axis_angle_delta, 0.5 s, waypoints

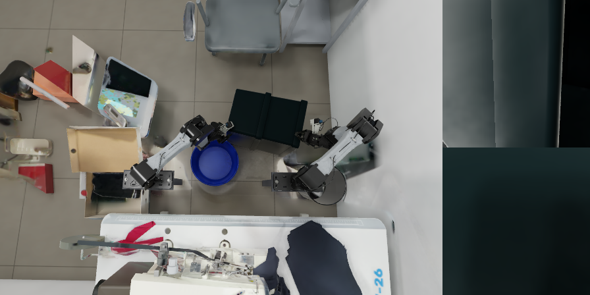R -307 27 339, -38 66 -64, 85 52 3, 64. L -268 423 428, -38 -61 -69, 16 69 -70, 29. Camera 18 -6 1705, -16 0 -99, -2 100 0

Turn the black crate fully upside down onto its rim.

right position: 0.0 0.0 -0.1; rotation: -0.11 0.82 0.55 0.4; gripper: 5.4
left position: 0.3 0.5 -0.5; rotation: 0.86 -0.46 0.21 2.3; gripper: 0.0
